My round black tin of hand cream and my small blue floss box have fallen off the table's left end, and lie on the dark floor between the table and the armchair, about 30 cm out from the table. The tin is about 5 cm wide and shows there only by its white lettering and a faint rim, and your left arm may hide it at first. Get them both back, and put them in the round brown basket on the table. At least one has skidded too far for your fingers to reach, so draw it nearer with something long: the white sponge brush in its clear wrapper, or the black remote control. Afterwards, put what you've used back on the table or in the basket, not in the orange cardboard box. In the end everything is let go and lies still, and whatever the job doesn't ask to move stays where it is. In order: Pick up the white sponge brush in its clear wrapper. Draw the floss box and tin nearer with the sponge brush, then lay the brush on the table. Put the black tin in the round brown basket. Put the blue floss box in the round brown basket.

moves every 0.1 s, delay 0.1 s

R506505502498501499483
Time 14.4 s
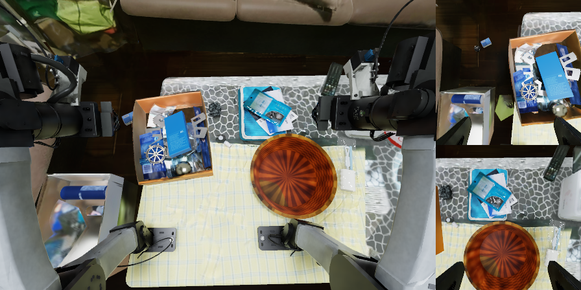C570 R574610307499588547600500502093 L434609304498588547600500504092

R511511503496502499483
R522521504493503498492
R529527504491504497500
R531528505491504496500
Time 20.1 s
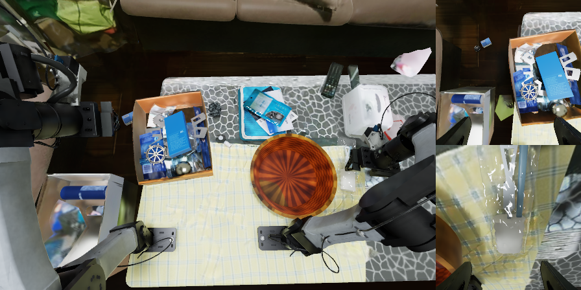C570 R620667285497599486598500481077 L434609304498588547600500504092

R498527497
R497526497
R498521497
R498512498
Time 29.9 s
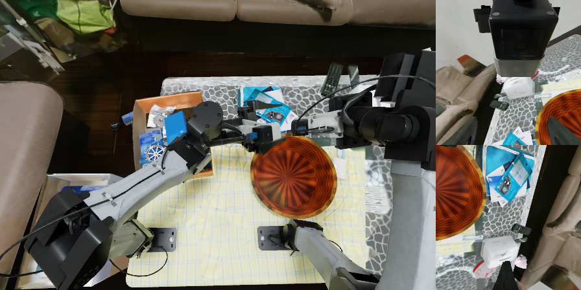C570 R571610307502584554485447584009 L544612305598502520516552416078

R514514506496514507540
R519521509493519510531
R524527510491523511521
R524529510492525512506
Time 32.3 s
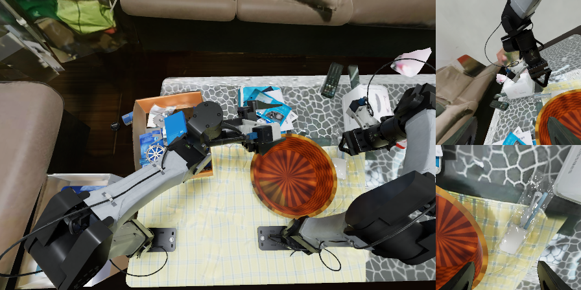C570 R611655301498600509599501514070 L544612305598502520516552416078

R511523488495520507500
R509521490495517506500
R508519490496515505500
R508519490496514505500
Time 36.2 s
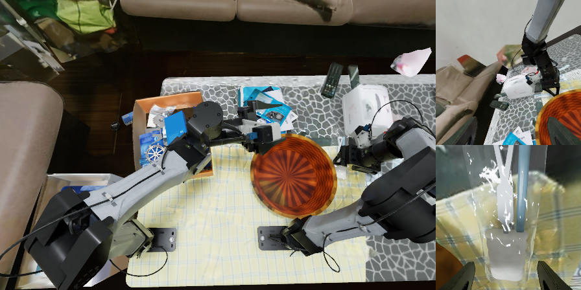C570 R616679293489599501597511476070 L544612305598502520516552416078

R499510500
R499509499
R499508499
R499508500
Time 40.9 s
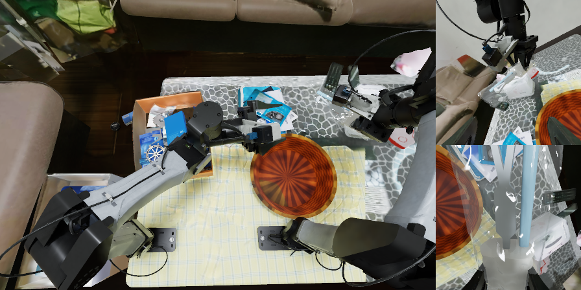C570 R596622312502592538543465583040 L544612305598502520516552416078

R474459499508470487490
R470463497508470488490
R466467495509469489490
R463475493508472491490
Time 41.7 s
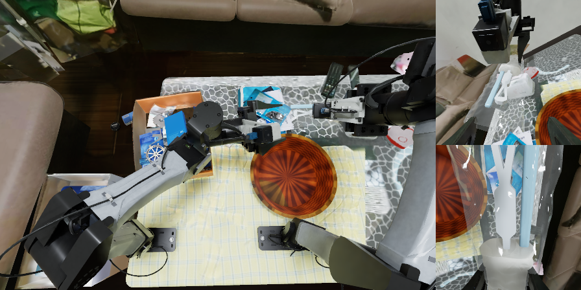C570 R580612311495589545497454589040 L544612305598502520516552416078

R482497494502492499490
R482496494503492499490
R484495495503493499490
R485494495504493499490
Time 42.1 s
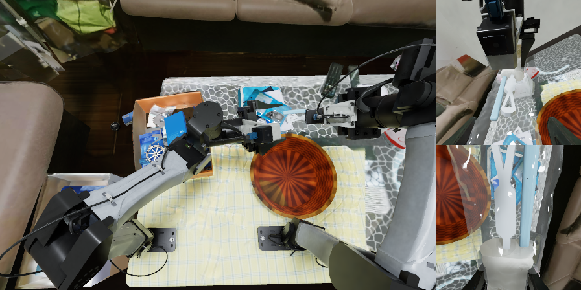C570 R576613310493589544491455589040 L544612305598502520516552416078

R485495495504493499490
R485495495504493499490
R486494495503494499490
R490493496503495499490
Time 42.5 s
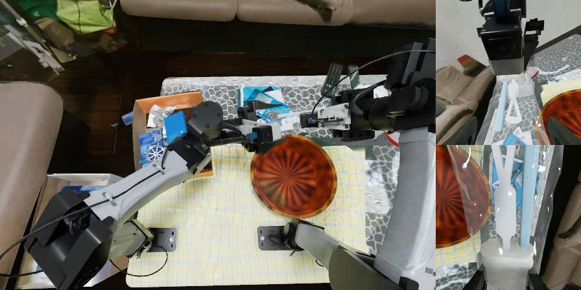C570 R573614309491589544488455588040 L544612305598502520516552416078

R493493496503496499490
R494493496503497499490
R494492496503497499490
R494492496503497499490
R494492496503497499490
R494492496503497499490
R494492496503497499490
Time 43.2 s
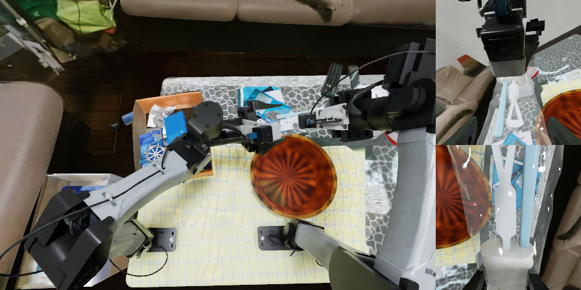C570 R572614309490589544486455588039 L544612305598502520516552416078

R495493496503498499490
R497496497
R498498499
hold
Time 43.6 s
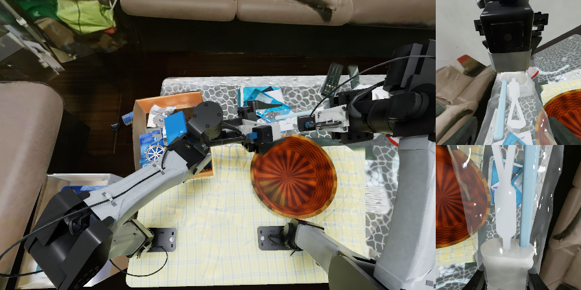C570 R571612308490588547485452587039 L544612305598502520516552416078

hold
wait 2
L499496498500500500482
L498491497500500500482
L498491497500500500460
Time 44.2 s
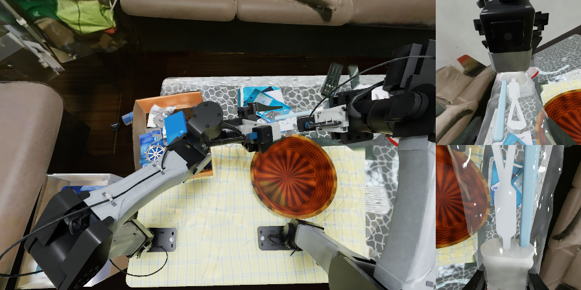C570 R571612308490588547484452586039 L544612305598503520516551415061

L498489497501500499460
L498487497502500498460
L499487496502501498469
L499487495502501498471
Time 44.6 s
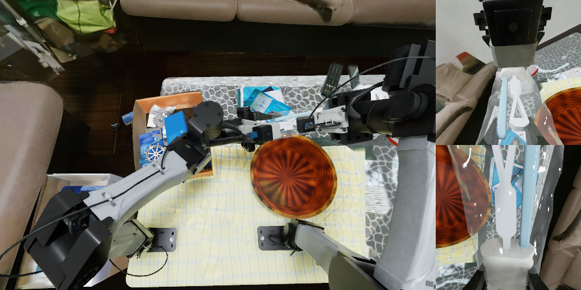C570 R570612308490588546483453587039 L544613305598504521517550415030

L499487495502501498471
L499487495502501498471
R501499501500501500523 L499488495
R501500501500501500523 L499487495
R501499501500500500519 L499487495
L499488496
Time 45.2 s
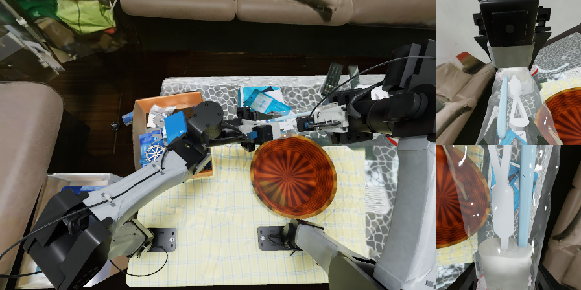C570 R570612309490588547484452586061 L544613305598503521517551415030

L499489496
L499489496
R503495497500500500532 L491490495502499499490
R505490495500500500532 L483489493502498499490
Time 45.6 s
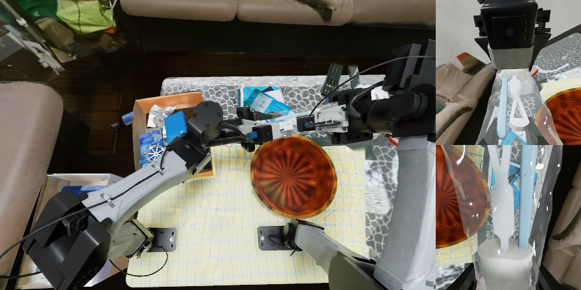C570 R570612309490588547484452586069 L544612305598503521517551415030

R509480494502499499515 L470491492501494499490
R514473495504499497500 L461495494500491499490
R515471496505499496500 L455498498499488499490
R513471503508499494500 L454500502498486499490
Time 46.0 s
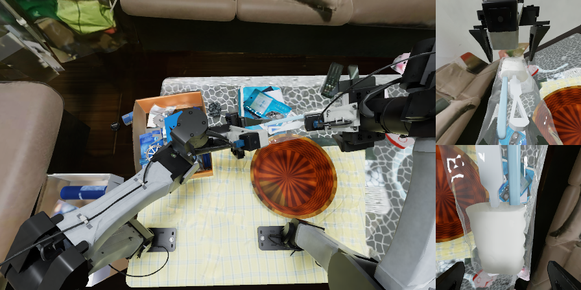C570 R573605307491587549484450585092 L535610301597502525520551417030

R511472509512499491500 L454502505496485499490
R509473514514500490500 L454504509494484499490
R509472514516502489500 L454506510493483498490
R507467511517503488500 L454507511492482498490
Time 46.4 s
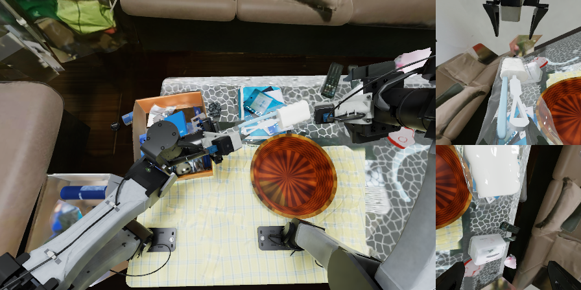C570 R576595312497578563479438576092 L518611301591503540534549420030

R505466508518503489500 L454508512491482498490
R505466507517505490500 L454507513491481497490
R505469506516506491500 L454507513491481497490
R504471504515506493500 L454508512491482497490
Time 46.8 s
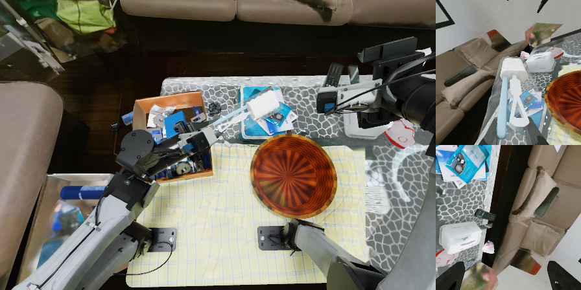C570 R575582317505560580473424559092 L503613304582506556549542424030

R505472503515507494500 L454509512491482497490
R505475500513506495500 L454509511491482497490
R504479499511506496500 L454509510491483497490
R505488498507506497500 L454509510491483497490
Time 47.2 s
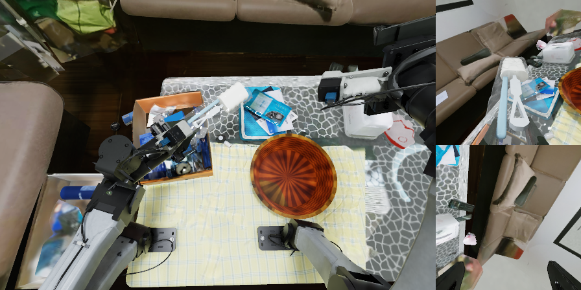C570 R575571318509544590470416544092 L488616308570510571564535432030

R505494498504505498500 L455509509491483497490
R506500498501505499500 L457510508491484497490
R505501499500504499500 L457509507492484497490
R505502499500504499500 L457508507493485497490
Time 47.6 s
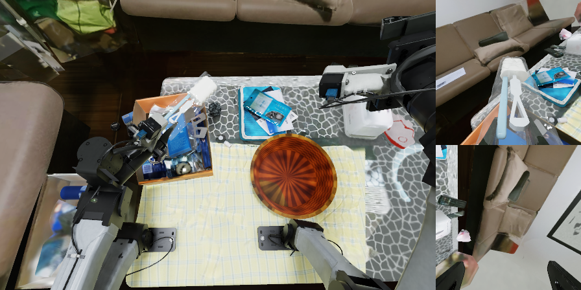C570 R575569318511540591470414542092 L474619311556515581576528442030

R505502498500503499500 L458507507493485497490
R504502498499503499500 L458506507493486496490
R504502498499503499500 L459504507493486497490
R504501498500503499500 L458502507494486497490
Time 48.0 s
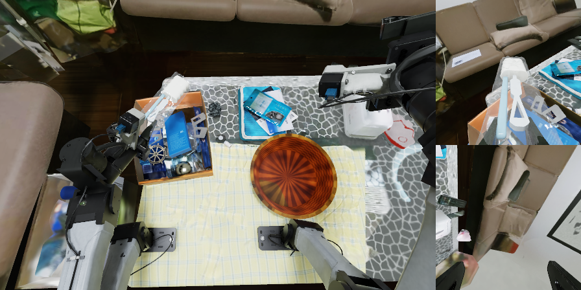C570 R575569318511540591470414542092 L457624313539523589588521457030

R504501498500503499500 L458497508495486497490
R504502498499503499500 L457493510496485498490
R504502498499503499500 L458492510496485498490
R504502498500503499500 L457495510495485499490
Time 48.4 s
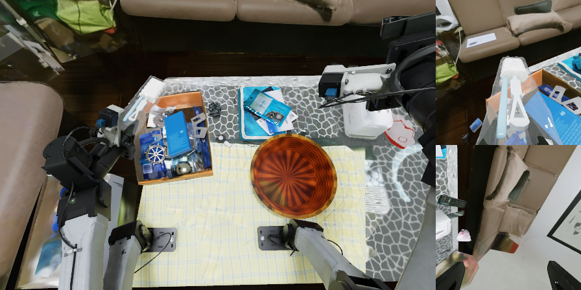C570 R575569318511540591470414542092 L445628314526530592594515468030

R504501498500503499500 L454498511495484499490
R504502498499503499500 L453498512495483499490
R504501498499503499500 L454501512495483499490
R505501498500503499500 L455505512494483499490
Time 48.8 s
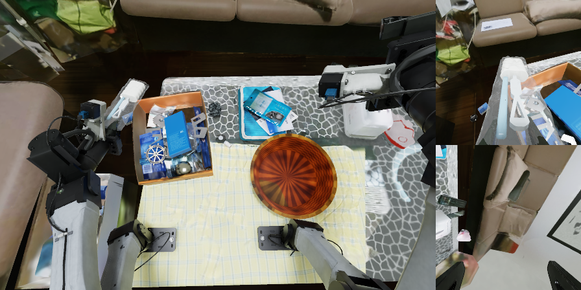C570 R575569318511540591470414542092 L431632317512538592598511483030

R505501498500503499500 L455508513494483499490
R504501498499503499500 L454508513494483499490
R504501498500503499500 L455510514494484500490
R505501498500503499500 L457512514494484500490
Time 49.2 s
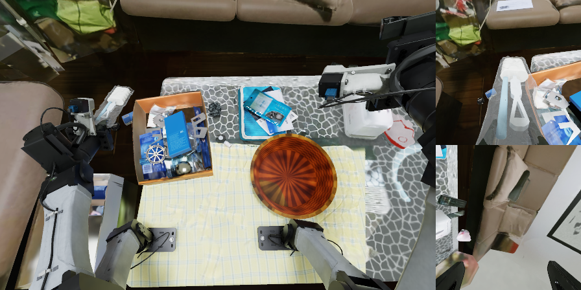C570 R575569318511540591470414542092 L419640320500548588600507497030

R504501498500503499500 L459514514494484500490
R504501498500503499500 L461518514495485499490
R504501498500503499500 L462520514495485499490
R504501498499503499500 L464522514494486499490
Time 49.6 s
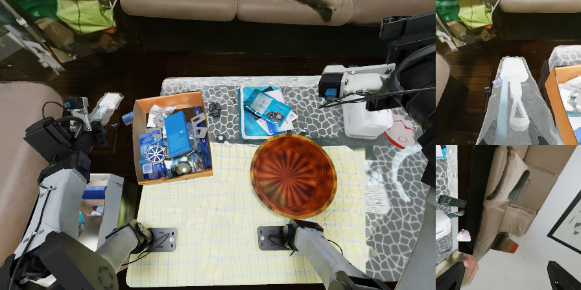C570 R575569318511540591470414542092 L409650323490557582599505509030

R504502498499503499500 L467524514494487499490
R504501498 L468524515495488499490
R503501498 L470526514495488498490
R503501498 L472528515495489498490
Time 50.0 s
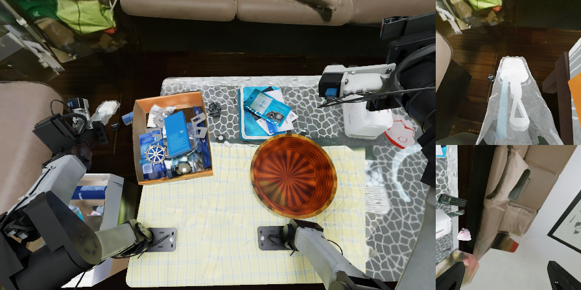C570 R575569318512540591470414542092 L402664326484566573598503519030

R503501498 L473528515495489498490
R503501498 L475529516495490498490
R503501498 L475530516495490498490
R503501498 L476531517495490498490
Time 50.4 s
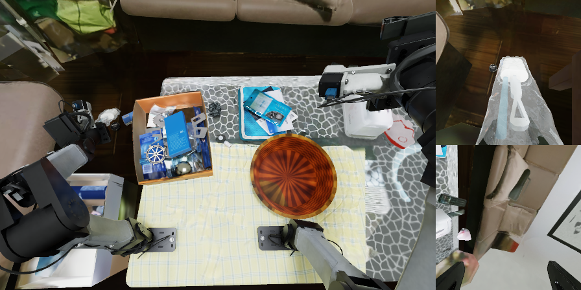C570 R575569318512540591470414542092 L396677329481573566596501527030

R503501498 L477531517495490498490
R503501498 L477532517495490498490
R503501498 L477532517495490498490
R502501499 L477533517495491498490
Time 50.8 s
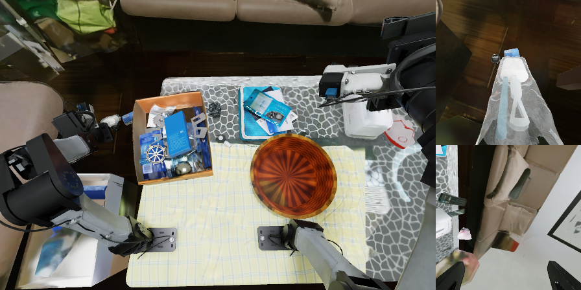C570 R576569318513540591470415542092 L391690332480579557594499535030

L478533517495491498490
L478535517494491498490
L479536515493490498490
L480537514493490498490
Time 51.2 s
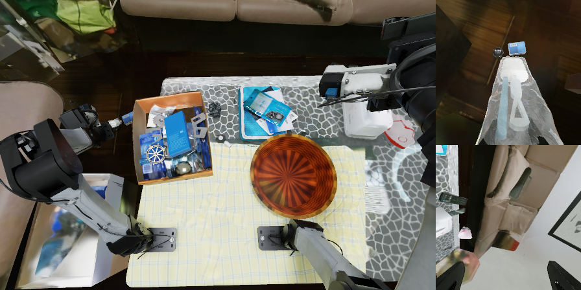C570 R576569318514540590470415543092 L386703337479584550591498541029

L482535513494491498490
L484530512495492498490
L486525510495493499490
L489515509497495500490
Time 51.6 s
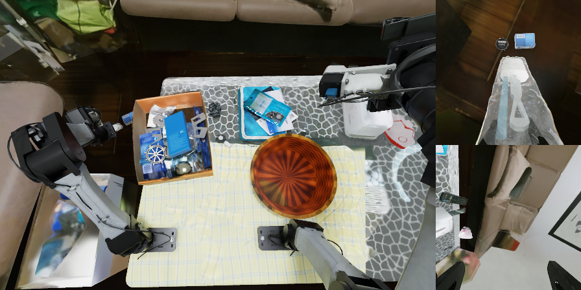C570 R576569318514540590470415543092 L382714339479588542588498547029

L490513508498496500490
L491512507498496500490
L492514507498496500490
L492513505497496500490
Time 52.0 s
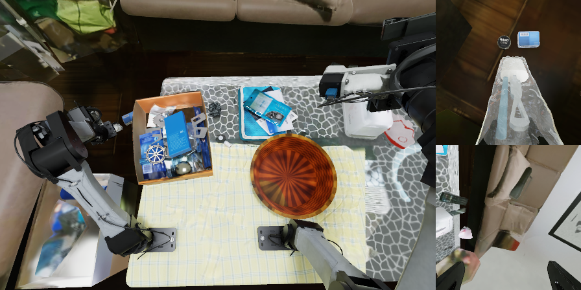C570 R576569318514541590470415543092 L380717341479589540587499549029

L493512505498496500490
L493510506498496500490
L493510505498497500490
L493510505498497500490
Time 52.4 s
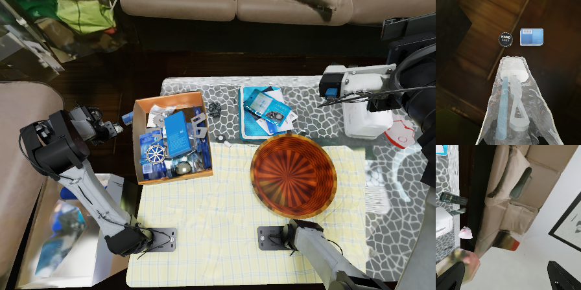C570 R576569318514541590470415543092 L379721341479590537586499551029

L494508504
L495506503
L496504503
L496503503
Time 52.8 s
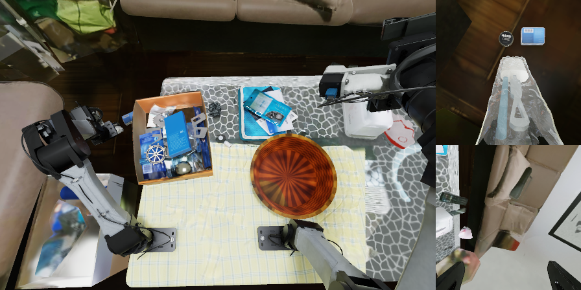C570 R576569318514541590470415543092 L379722342480591536586499551029

L496503502
L496504502
L496504502
L496504502
L496504502
L496504502
L497503502
L498501501
hold
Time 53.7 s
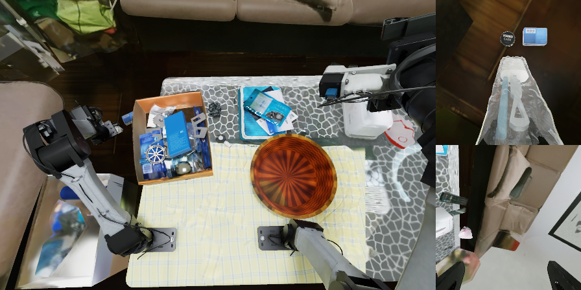C570 R576569318514541590470415543092 L378723342479591535585500553029

hold
hold
L495504507502501502490
L490507512504502503490
L483514520508504505490
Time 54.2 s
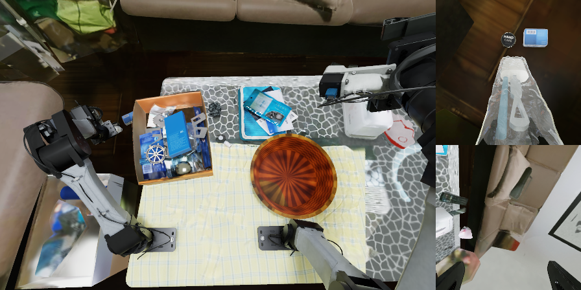C570 R576569318514541590470415543092 L377724344477590537585500553029

L478518525510506506490
L478520527510508506490
L476520525510509505490
L473518526511509506490
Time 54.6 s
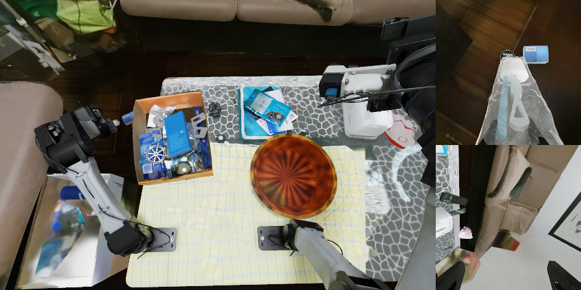C570 R576569318514541590470415543092 L370731353473584547587500549029

L472517527512509506490
L473517528512509507490
L475518528512510506490
L476518527511510506490
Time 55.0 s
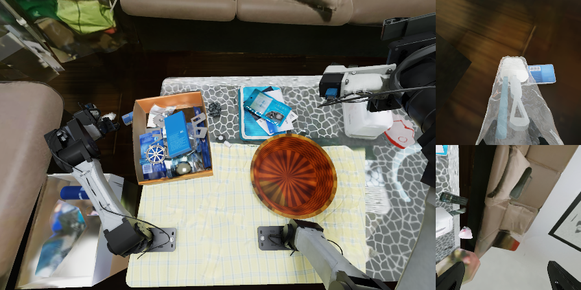C570 R576569318514541590470415543092 L361738363470575559590501544029

L479524522510509505490
L482529517509509505490
L487530511507508504490
L498534498502507501490
